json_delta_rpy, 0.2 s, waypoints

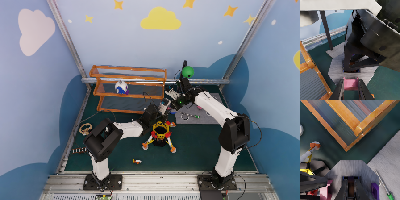R 405 -88 176, 34 33 -88, 70 -72 0, 9. L 370 -57 179, 67 -70 -26, -72 -69 1, 24. Camera -138 74 882, 64 -2 -77, 0 -100 2

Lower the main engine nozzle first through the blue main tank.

{"right": {"position": {"x": -1.0, "y": 1.8, "z": 7.1}, "rotation": {"roll": 0.9, "pitch": -0.5, "yaw": 0.0}, "grip": 0.26}, "left": {"position": {"x": 1.0, "y": 1.3, "z": 4.4}, "rotation": {"roll": -0.2, "pitch": -0.3, "yaw": 0.4}, "grip": 0.10}}
